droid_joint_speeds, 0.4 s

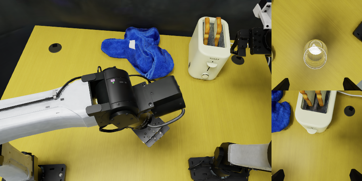R joints -14 77 97 -84 -7 -10, 274 -358 301, 46 1 -89, -3 -100 -3, 95. L joints -78 97 98 -72 -9 -25, 100 -53 216, 21 -28 -94, -79 -61 0, 78. Camera -83 3 710, 50 -5 -87, -5 -100 3

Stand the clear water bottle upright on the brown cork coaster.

[0.00, 0.00, 0.00, 0.00, 0.00, 0.00, 0.00, 0.00, 0.00, 0.00, 0.00, 0.00, 0.00, 0.17]
